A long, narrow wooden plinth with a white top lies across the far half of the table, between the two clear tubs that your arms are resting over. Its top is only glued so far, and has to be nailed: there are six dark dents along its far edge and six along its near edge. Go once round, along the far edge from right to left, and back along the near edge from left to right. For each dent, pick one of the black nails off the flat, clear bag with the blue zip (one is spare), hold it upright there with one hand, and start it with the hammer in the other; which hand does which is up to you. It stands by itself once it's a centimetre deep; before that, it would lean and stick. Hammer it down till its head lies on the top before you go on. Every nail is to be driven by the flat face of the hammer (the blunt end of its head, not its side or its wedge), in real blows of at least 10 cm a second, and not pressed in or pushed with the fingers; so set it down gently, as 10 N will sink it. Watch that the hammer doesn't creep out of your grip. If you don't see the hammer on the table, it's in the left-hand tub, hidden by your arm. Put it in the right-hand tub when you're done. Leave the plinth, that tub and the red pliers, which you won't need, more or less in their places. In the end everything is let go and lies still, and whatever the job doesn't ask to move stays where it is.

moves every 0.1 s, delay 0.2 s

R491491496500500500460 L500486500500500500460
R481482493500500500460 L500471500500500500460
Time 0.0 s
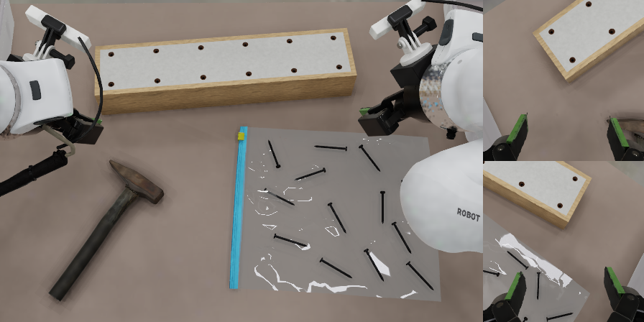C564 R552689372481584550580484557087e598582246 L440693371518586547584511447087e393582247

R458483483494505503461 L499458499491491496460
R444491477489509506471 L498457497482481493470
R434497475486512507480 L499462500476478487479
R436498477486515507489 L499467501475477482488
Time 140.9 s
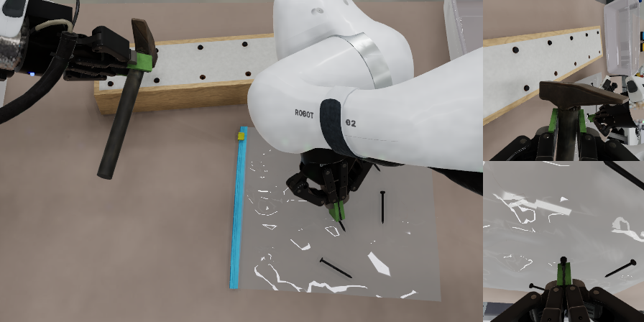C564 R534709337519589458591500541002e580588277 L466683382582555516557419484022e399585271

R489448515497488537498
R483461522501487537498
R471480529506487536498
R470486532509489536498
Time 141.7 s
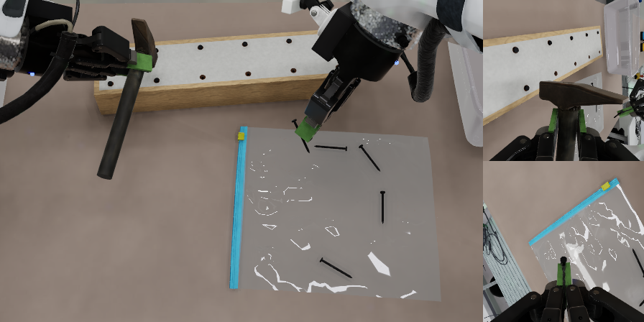C564 R518683358446578470537554575002e589585273 L466683382582555516557419484022e399585271

R466496539528499524498
R465497539529501521498
R461503543529504515498 L507489498500500501490
R458506544528505512498 L513479495
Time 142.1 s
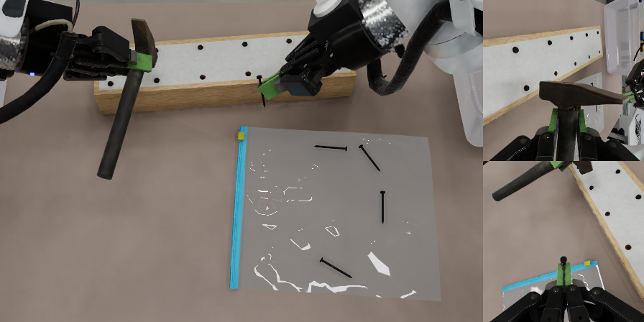C564 R505681374422562497519529594002e587587276 L466683382582555516557419484022e399584270

R460515533521504507498 L523478491499501502490
R466522522513503504498 L528488489499502502490
R480519511506502502498 L522502492
R486510507 L514506497
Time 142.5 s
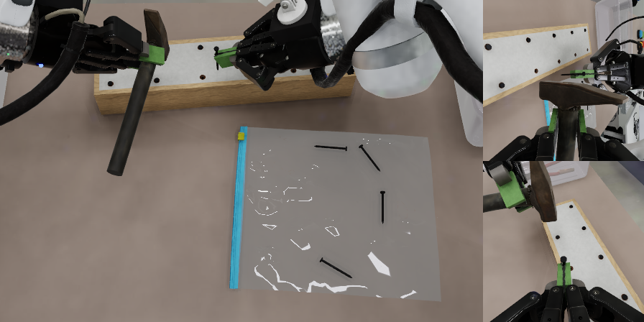C564 R490689388417552519523501597002e580591283 L475675378582556514557420483022e399584266

R494501503 L504505500
R497497502 L502503501
R498496501
R498497501
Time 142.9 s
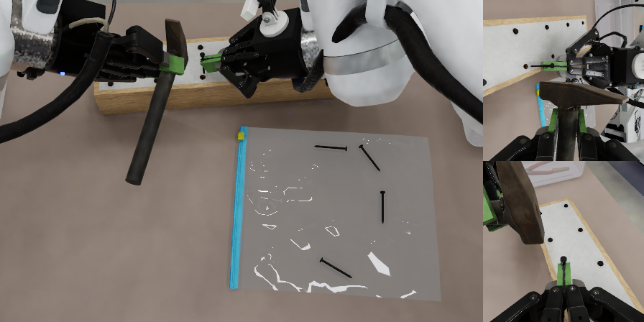C564 R487692389416551521524500597002e577594287 L478677377582556514558420483022e400584267

R498497500
R498497500
R499498500
hold
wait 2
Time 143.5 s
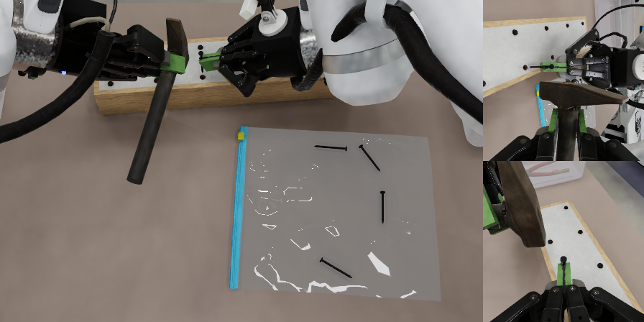C564 R486691389416550521524500597002e577594287 L478677377582556514558420483022e400584267

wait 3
R500503500 L503497502499502501490
R500507500 L506495504499504501490
R499510500 L517495509
R499510500 L524499512
R499506501 L525503510
R499504501 L519504508
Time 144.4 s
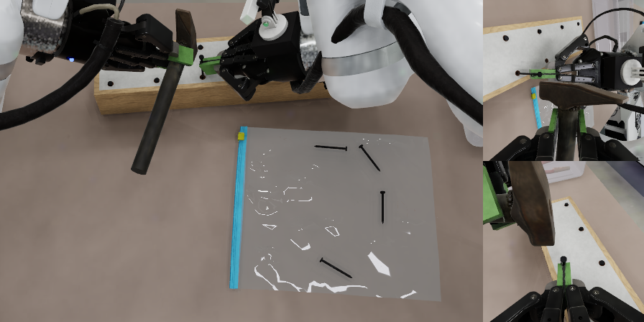C564 R487694389416550521524500597002e576594288 L484675380582557510558420482022e401585270

R499503501 L506503504
R499503501
R499502501
hold
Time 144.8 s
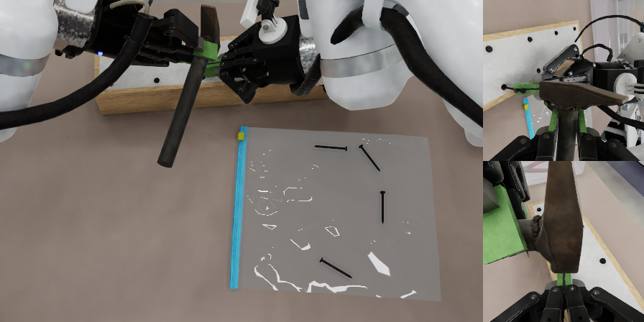C564 R486695389416550521524500597002e576595289 L489677382581557511558420482022e404586275

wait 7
L489515503
R500502500 L479530506
R500503500 L493512502
R500504500 L517481497
L520477495
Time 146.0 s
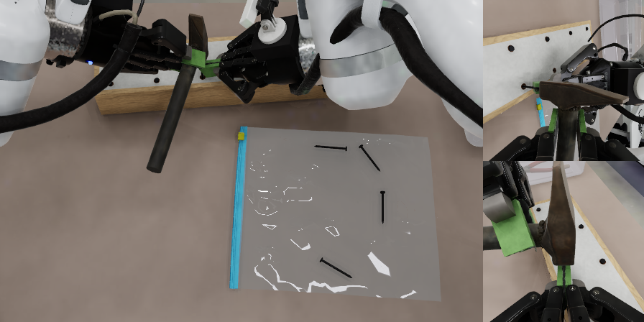C564 R486696389416550521524500597002e576595289 L484683383582556511557420482022e403586276

L507492498
R500501500 L483523505
R500502500 L477534507
R501503500 L496509502
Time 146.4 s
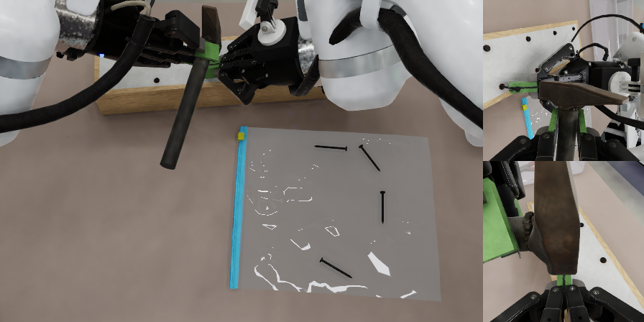C564 R486696389416550521524500597002e576595290 L487679382581557511558421482022e404586274

R500503500 L517480496
L519478495
L506492498
L494508502
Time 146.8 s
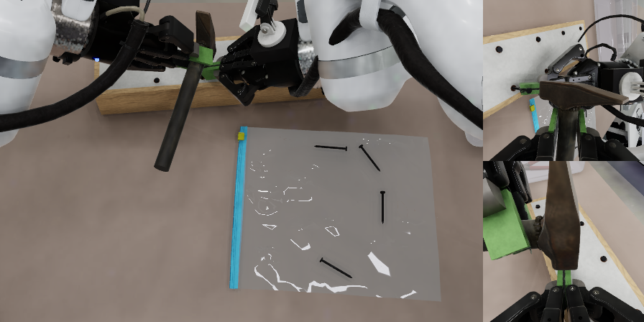C564 R486697389416550521524500597002e576596290 L491676381582556511557420481022e404587276

L498503502
L503496500
hold
L498502499
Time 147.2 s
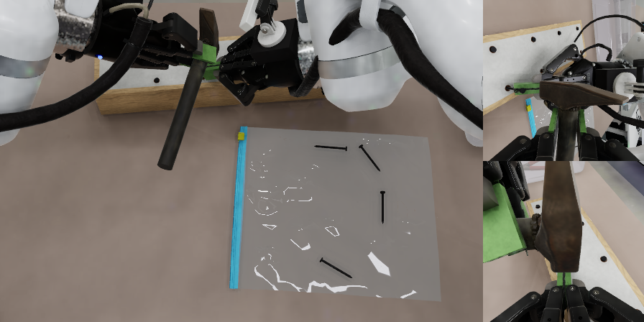C564 R486697389416550521524500597002e576596290 L489678382582557511558420482022e404586275

hold
hold
hold
hold
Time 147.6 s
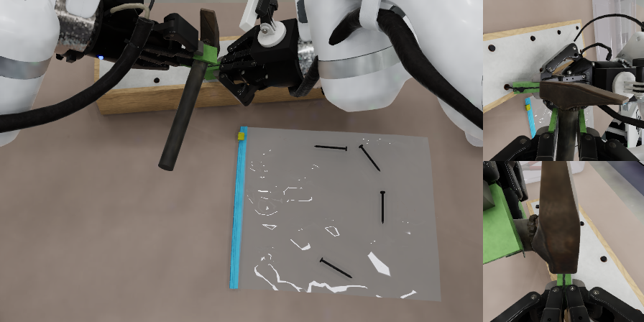C564 R486697389416550521524500597002e576596290 L489678382581557511558421482022e404586275

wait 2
R501499500500500500516 L501498500
R501498500500500500516 L501496500
R500498500500500500514 L501496500
R499496499500500500505
R511489496
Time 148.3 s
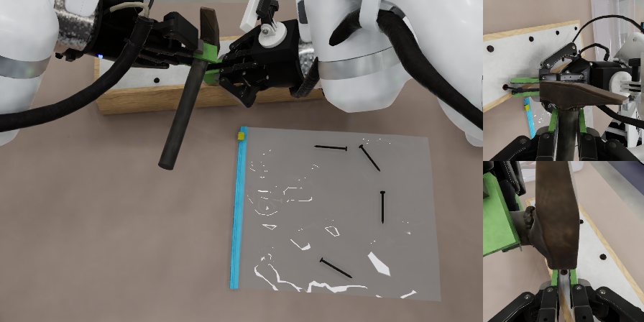C564 R487698389416551521524500597017e576595289 L489677382582557511558421482022e404586274

R524481493
R539480475491493498500
R543485460482487496500
R536497452477485490500 L492518503
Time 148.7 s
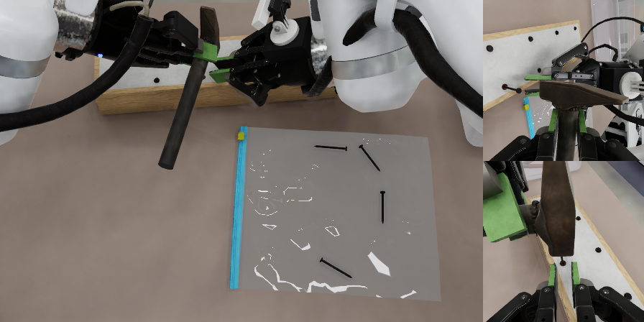C564 R495693386417552518522502597017e580592286 L489677382581557511558421482022e404586275

R526501454477487486500 L483536505
R518504453477488479500 L494517502
R520501457479490476500 L513481497
R522497461482492473500 L508493497
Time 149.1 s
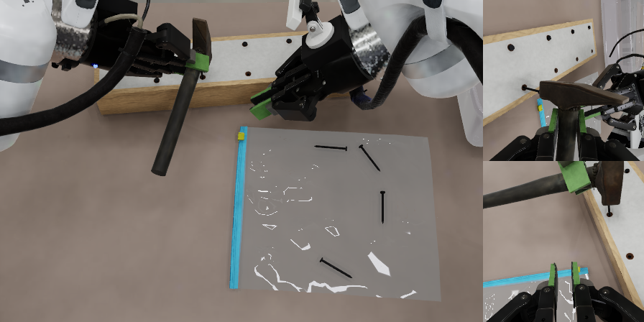C564 R507694366428567482507533594017e585588280 L485686383582557510557420482022e404587278

R522498460484494471500 L488528502
R521499461488497467500 L489526503
R522499461492499465500 L512484499
R523498461498501463500 L509490497
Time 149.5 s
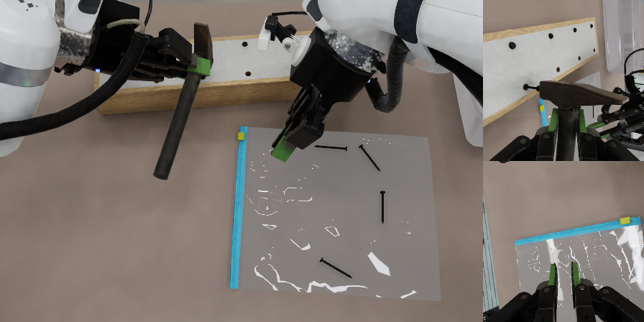C564 R515695349463583459517550585017e585587277 L485689383582557510557420482022e404588278

R524499460502502462500 L488527500
R525503457508503462500 L492527501
R527506455512504463500 L522484497
R524516462514505470500 L527470493
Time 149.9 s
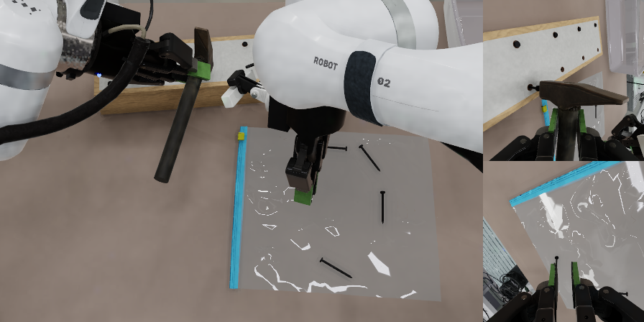C564 R523695332510591460543532585017e583586271 L485692383582557510557420483022e405588278

R521524470514504476500 L508492495
R514524485509502488500 L474530506
R508517492503501496500 L465541511
R504504500 L477510505
